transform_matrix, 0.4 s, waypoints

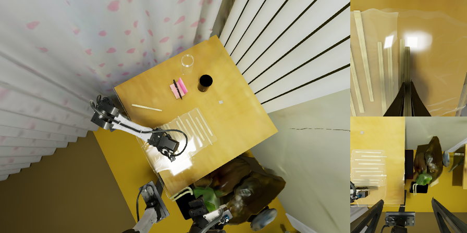R 278 -357 306, 48 0 -88, 1 -100 1, 92. L 239 -50 32, 4 -26 -96, -100 -2 -3, 9. Camera 295 -54 1004, 8 14 -99, 87 -49 0
right matrix: 0.877 0.011 0.480 0.278 0.015 -1.000 -0.005 -0.357 0.480 0.011 -0.877 0.306; gripper: 0.092
left matrix: 0.010 -0.999 0.038 0.239 -0.964 -0.020 -0.264 -0.050 0.264 -0.034 -0.964 0.032; gripper: 0.009

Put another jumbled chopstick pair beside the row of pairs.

right matrix: 0.877 0.011 0.480 0.278 0.015 -1.000 -0.005 -0.357 0.480 0.011 -0.877 0.307
left matrix: -0.013 -1.000 0.013 0.234 -0.956 0.009 -0.295 -0.061 0.295 -0.017 -0.955 0.038; gripper: 0.002
